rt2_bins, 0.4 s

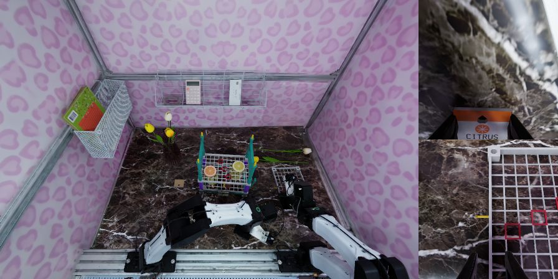R 260 -286 49, 64 3 -77, 5 -100 0, 28. L 119 -82 13, 1 -1 -100, -85 52 -2, 49. Camera -81 59 886, 63 1 -77, 0 -100 -1

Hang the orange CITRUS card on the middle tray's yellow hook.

0 128 128 128 128 128 128 177 127 131 136 132 130 128 133
